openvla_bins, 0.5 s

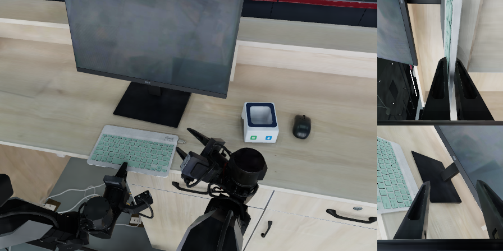R -7 36 653, -68 -56 47, 51 -83 -24, 49. L -184 120 796, 18 -76 63, 1 64 77, 7. Camera 690, -1 -64 -77

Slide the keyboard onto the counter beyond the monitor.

128 128 128 128 128 128 116 112 94 98 128 157 163 0
